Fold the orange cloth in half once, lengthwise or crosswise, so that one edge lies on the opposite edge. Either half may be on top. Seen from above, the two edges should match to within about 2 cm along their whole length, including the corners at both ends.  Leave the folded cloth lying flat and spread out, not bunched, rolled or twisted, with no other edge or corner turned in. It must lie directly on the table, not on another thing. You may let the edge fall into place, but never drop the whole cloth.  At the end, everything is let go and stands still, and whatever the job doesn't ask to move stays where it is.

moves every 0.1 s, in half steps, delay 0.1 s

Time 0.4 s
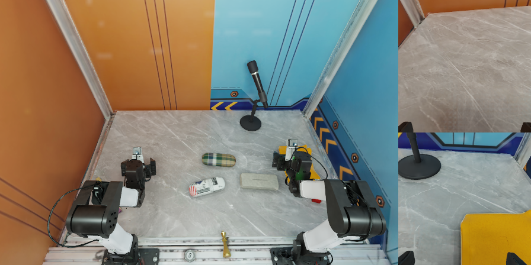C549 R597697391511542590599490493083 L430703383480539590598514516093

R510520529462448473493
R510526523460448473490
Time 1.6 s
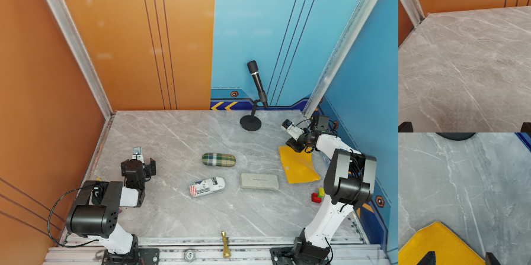C549 R609699409486578561570464561044 L430703383480539590598514516093

R511534487458454477493
R511536481456454475494
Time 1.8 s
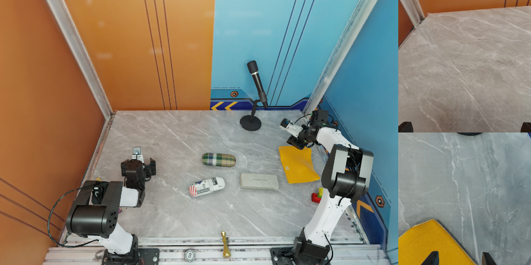C549 R610700411485583554561465571038 L430703383480539590598514516093

R510538479456454475500
R508538477456454475500
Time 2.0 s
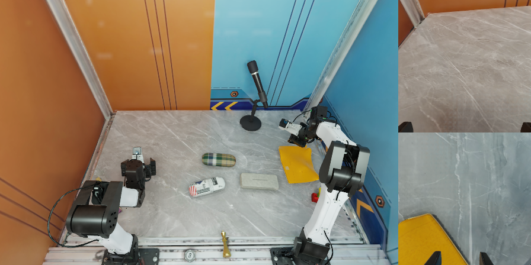C549 R612701413486587546551466579035 L430703383480539590598514516093

R508540473454454475500
R502540470454456475500
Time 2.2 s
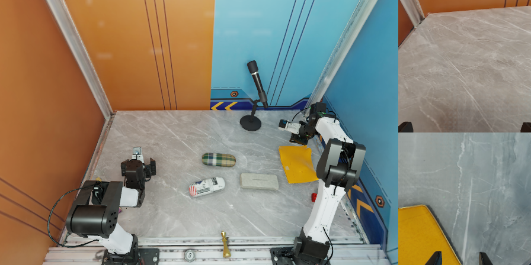C549 R614703414488591539541468586034 L430703383480539590598514516093

R497538466456460479500
R495534460461466483500
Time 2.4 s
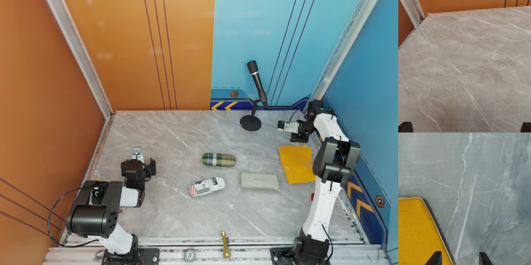C549 R615705416491594532530472591034 L430703383480539590598514516093

R497532460463470485500
R499530462465470485500
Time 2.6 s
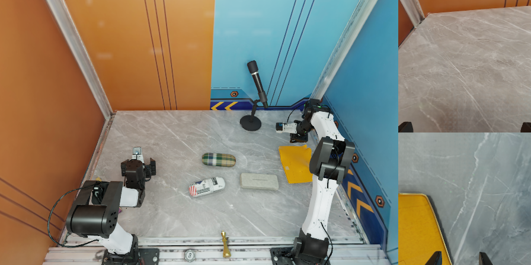C549 R616706415494597525522476595034 L430703383480539590598514516093

R497530466467470484500
R495528464469476488500
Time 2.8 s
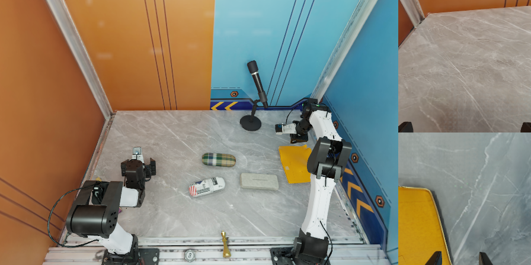C549 R616708415497598521515480597034 L430703383480539590598514516093

R493522462473484494500
R493514464478490498500
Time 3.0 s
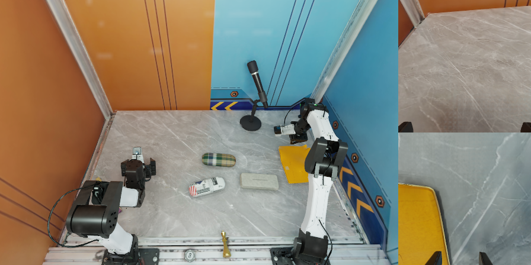C549 R616709415499599517509483598034 L430703383480539590598514516093

R494510468482494499500
R494510472486496501500
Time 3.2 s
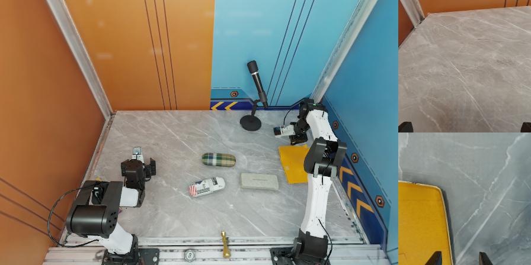C549 R616709414500599515507485599034 L430703383480539590598514516093

R492512475486496501500
R492512477488496503500
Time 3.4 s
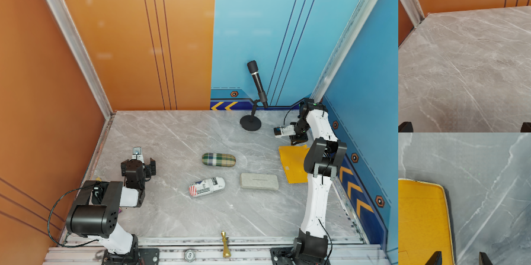C549 R616709414500599513507487599034 L430703383480539590598514516093

R493510481490498503500
R495508488492498503500
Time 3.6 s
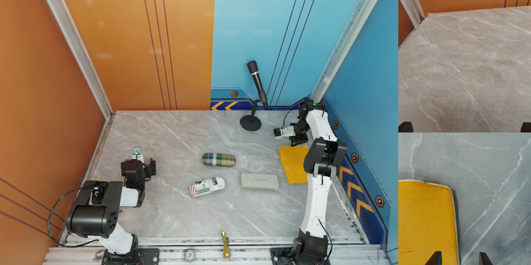C549 R616710412500599511506489599034 L430703383480539590598514516093

R498504494
hold
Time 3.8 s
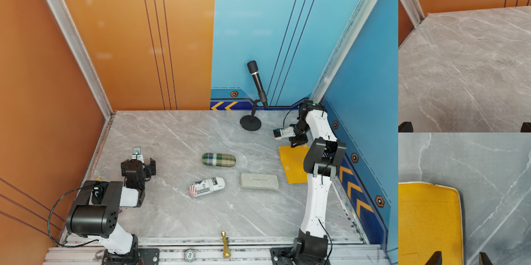C549 R616711411499600508505492600034 L430703383480539590598514516093

R498496502
R500492504
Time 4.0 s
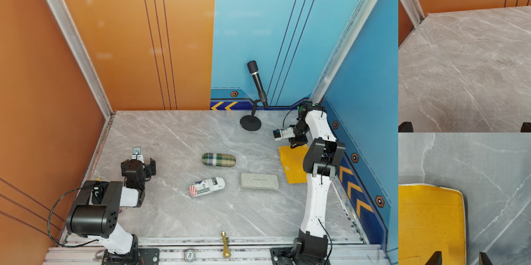C549 R616711410499600507505493600034 L430703383480539590598514516093

R500492506
R500494504
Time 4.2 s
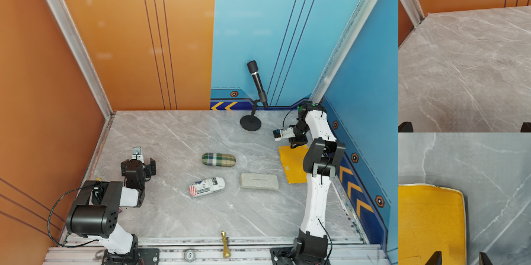C549 R616711410499600507505493600034 L430703383480539590598514516093

R500496504
hold
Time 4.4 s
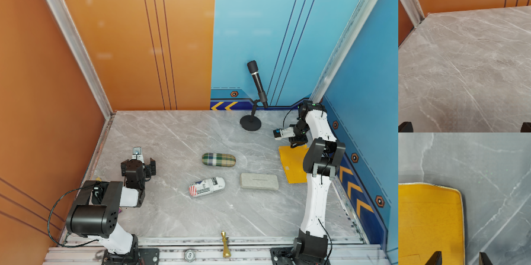C549 R616711411499600507505493600034 L430703383480539590598514516093

hold
R504500504
R510502505
R512504505
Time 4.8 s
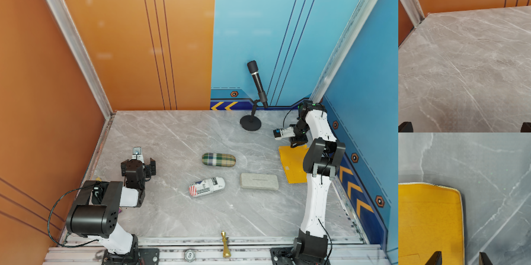C549 R616710411499600508505492600034 L430703383480539590598514516093

R516512501
R516518499
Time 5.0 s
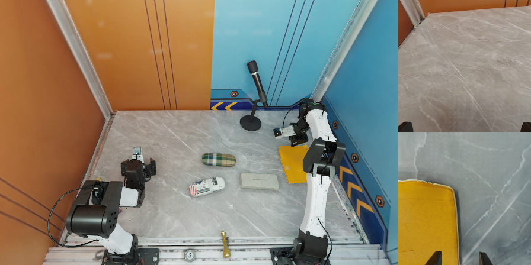C549 R616710412500600510504490599034 L430703383480539590598514516093

R518518497
R522516498
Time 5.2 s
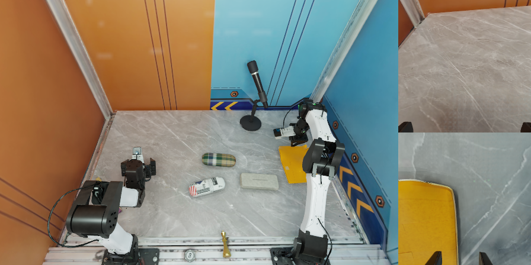C549 R616710413500600509504491599034 L430703383480539590598514516093

R522516496
R520514498
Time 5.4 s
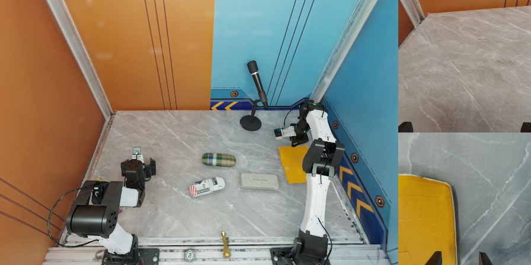C549 R618711413500600509504491600034 L430703383480539590598514516093

R516520495
R510524493
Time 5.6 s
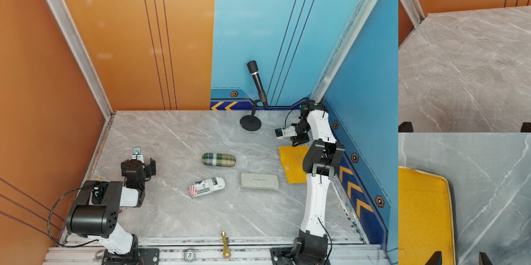C549 R619712413500600509504491599034 L430703383480539590598514516093

R508526493
R506530494
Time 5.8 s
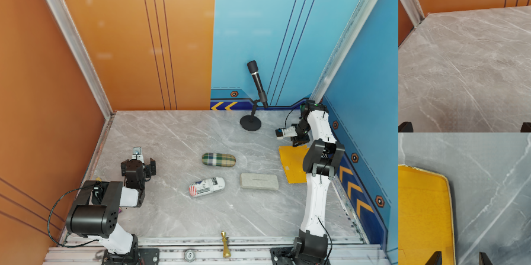C549 R619712413500600509504491600034 L430703383480539590598514516093

R508528497
R508526499
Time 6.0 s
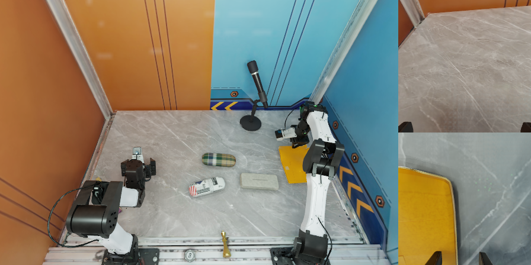C549 R619714413499600508504492600034 L430703383480539590598514516093

R500500500
hold
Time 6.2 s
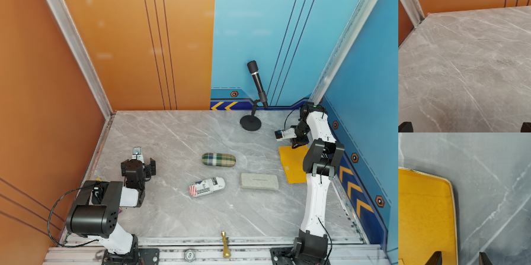C549 R619715413499600508504492600034 L430703383480539590598514516093

hold
hold
R504504500500500500481
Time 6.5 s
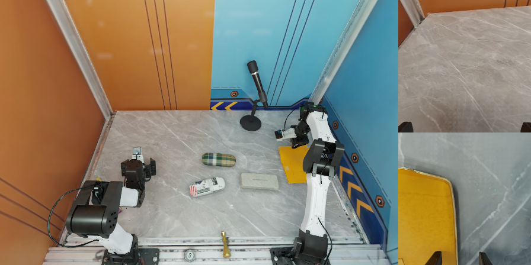C549 R619714413499600508504492600034 L430703383480539590598514516093

R502506500500500500481
R502506504502500500474
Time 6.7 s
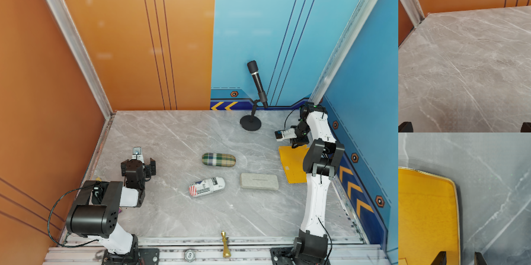C549 R619714412499600507504494600021 L430703383480539590598514516093

R502506506504500500484
R502506506504500500492
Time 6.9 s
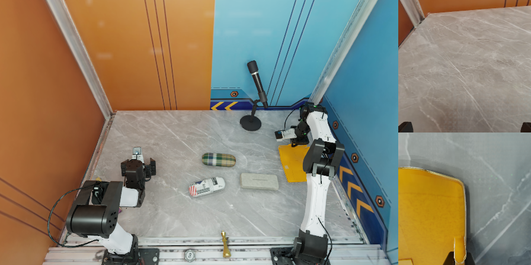C549 R619715412499600506504494600009 L430703383480539590598514516093

R502506506502500500492
R502504506502500500492
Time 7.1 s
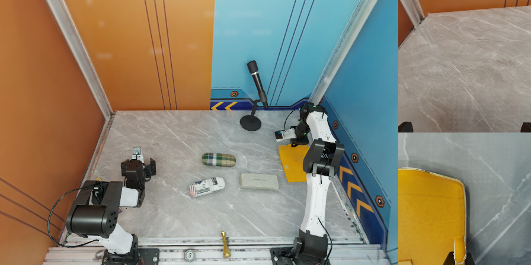C549 R619715412499600506504494600009 L430703383480539590598514516093

R502470506518500501492
R502436506532500500492
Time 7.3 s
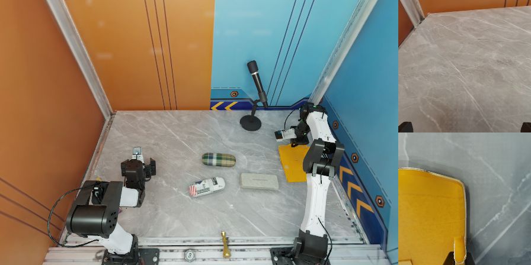C549 R619715412499600507504493600009 L430703383480539590598514516093

R502402496548500500492
R505374492558500502492
